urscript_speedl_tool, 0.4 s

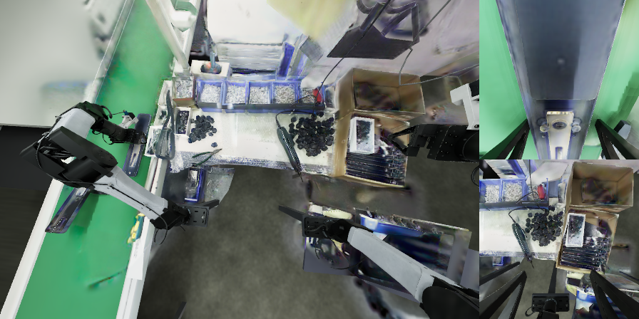R 418 321 126, 3 87 48, 100 0 -7, 95. L -545 633 251, 2 100 0, 100 -2 -8, 94. Camera 642, -3 97 23, 100 3 0

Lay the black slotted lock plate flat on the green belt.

speedl(in_tool([0.000, 0.000, 0.000, 0.00, 0.00, 0.00]), a=5) # right
rq_move(0) # right
speedl(in_tool([0.001, 0.000, -0.032, 0.00, 0.00, 0.00]), a=5) # left
rq_move(0) # left
